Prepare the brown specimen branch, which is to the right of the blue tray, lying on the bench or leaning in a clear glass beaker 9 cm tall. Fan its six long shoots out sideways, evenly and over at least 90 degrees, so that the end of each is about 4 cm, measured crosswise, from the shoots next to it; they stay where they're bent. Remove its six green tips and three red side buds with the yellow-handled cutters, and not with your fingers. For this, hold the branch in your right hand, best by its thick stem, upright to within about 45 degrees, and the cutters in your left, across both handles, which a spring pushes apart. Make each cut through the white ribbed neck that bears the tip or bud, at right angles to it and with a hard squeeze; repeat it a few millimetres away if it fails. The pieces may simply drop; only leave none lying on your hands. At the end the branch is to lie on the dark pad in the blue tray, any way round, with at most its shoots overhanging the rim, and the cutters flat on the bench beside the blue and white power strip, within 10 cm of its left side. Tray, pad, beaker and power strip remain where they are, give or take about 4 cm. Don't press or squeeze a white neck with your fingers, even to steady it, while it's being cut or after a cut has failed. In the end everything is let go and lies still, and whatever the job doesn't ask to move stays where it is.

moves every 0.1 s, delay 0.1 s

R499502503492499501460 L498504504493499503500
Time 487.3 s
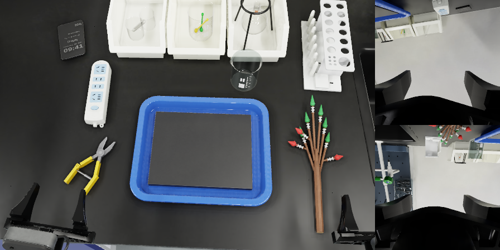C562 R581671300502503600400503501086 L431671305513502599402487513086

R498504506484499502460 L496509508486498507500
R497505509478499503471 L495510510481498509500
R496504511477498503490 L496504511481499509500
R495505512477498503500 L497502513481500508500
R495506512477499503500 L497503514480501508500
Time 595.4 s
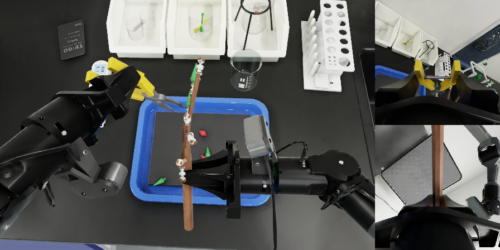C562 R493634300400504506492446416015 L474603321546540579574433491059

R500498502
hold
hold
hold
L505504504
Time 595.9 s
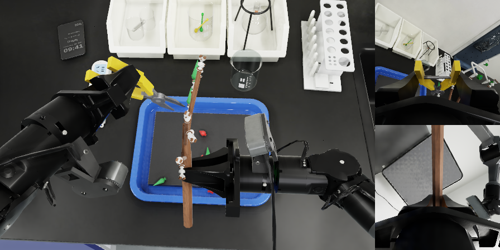C562 R493633300400504508491447416015 L474602321545540580574434491059

R500499501 L509507508499501500500
L508506507
R500499502499501501490 L510507506
L510508505
R500500503 L510508505500501500500
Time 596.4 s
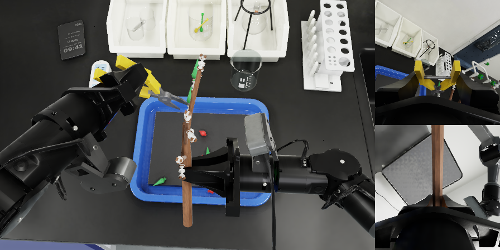C562 R493632300400504508491447415015 L477604323546541579575434491059

R500501503 L508507504
R500501502 L507506503
R500501502498501500490 L507506503500502500500
R500501503 L508506503
R500501503 L508507503
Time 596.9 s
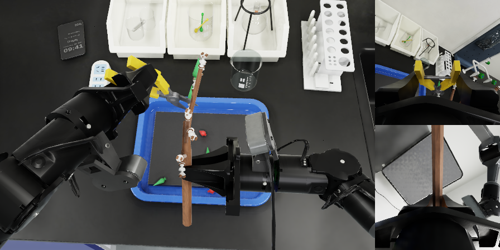C562 R493632301400503508491447416015 L480607325546542579575434491059

R500501502 L506506502
R500501502 L503503501
R500501502
L501501500501501500461
L500501500501501500461
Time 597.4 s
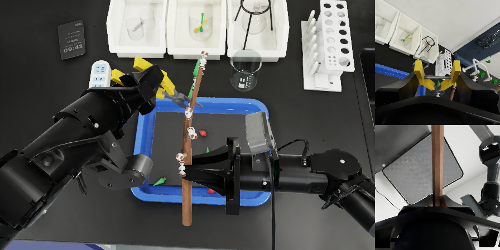C562 R493632301400503509491446416015 L482608325546542578575434491053

L500501500500500500475
L500500499500500500484
L500500499500500500484
L500500499500500500484
hold
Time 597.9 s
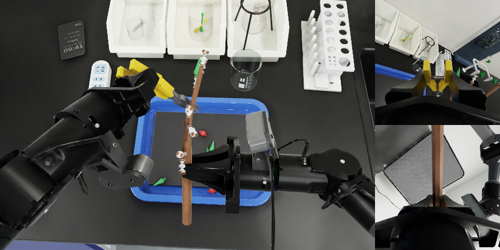C562 R494632301401503509490446417015 L482609325546542578575434491037

hold
hold
hold
hold
L500499499500500500516
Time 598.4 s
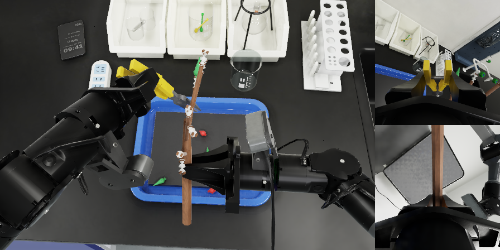C562 R494632301400503509490445417015 L482609325546542578575435491037

L500499499500500500516
L500500500500500500510
hold
hold
hold
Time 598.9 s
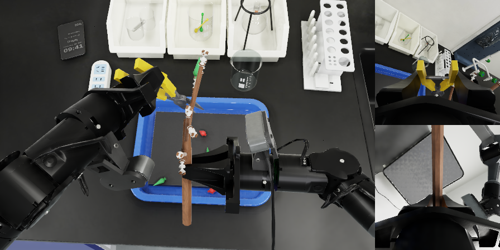C562 R493632301400503509491446417015 L482609325547542578575434490053

hold
R500500499 L493496498501499500505
R500500498 L489492496501499500505
R499501495501499499490 L482486492501498500500
R499502493502498499490 L477481489502498499500
R496503492502496500490 L478475485506499502500
R493504490502495501490 L483473484509500504500
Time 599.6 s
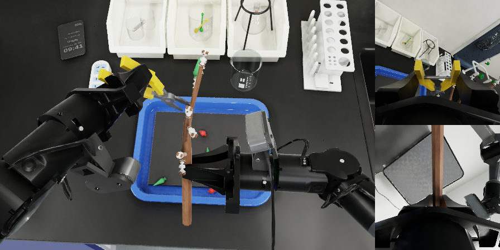C562 R493632301400503509491446416015 L477604323545540580575434490059

R493504491502495501490 L489478488508500505500
R492503492501496502490 L492481491509500506500
R492502493500496502490 L494484493509501506500
R493502494500496502490 L495485494509501506500
R494502494499496502490 L496486495508500505500
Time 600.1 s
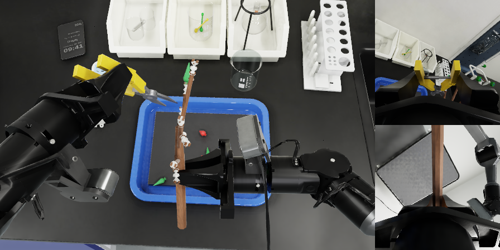C562 R491634299400502504496448415015 L472596318545533583578440482059

R496500494500497502490 L498490497506500504500
R495498494500497502490 L499492499506500504500
R494498494500497503490 L501492499506500504500
R493498494500496503490 L502491499507500505500
R493497494500496503490 L503491499508501505500
